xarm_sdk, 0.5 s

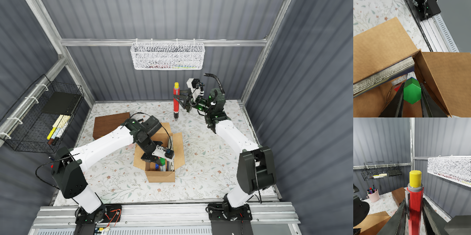R 420 -62 378, 45 89 10, 89 -45 -1, 29. L 191 13 166, -23 -44 -87, -90 43 2, 26. Camera -128 -49 877, 64 -1 -77, -2 -100 0
right.set_servo_cartesian([420.1, -61.8, 378.1, -7.7, -84.2, -109.1])
right.set_gripper_position(265)
left.set_servo_cartesian([191.2, 13.4, 165.5, 178.6, -29.7, -114.7])
left.set_gripper_position(241)

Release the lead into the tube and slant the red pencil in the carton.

right.set_gripper_position(0)
left.set_servo_cartesian([189.3, 17.0, 150.7, 179.7, -28.9, -115.9])
left.set_gripper_position(0)
